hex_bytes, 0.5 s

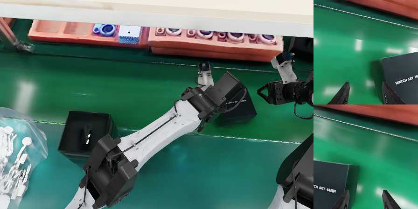R 363 681 400, -32 80 50, 94 20 28, 52. L 164 679 370, 19 79 58, 98 -22 -2, 51. Camera 769, 0 89 46, 100 0 0

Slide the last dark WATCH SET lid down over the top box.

7F67FE7FD8147FA8017287FC80480380080080075C
